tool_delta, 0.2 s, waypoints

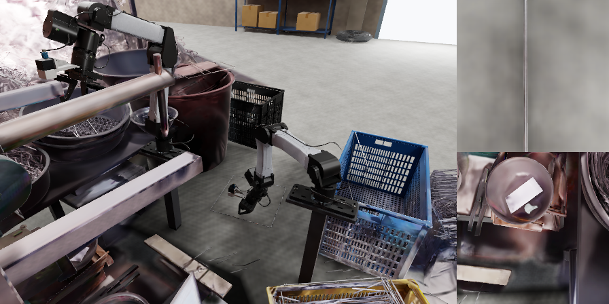R -428 297 756, -24 88 -42, -87 0 49, 95. L 61 958 1030, -45 88 17, 39 2 92, 34. Camera 1013, 0 52 85, 100 0 0

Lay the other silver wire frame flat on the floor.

R500500500 L526475449509493496501
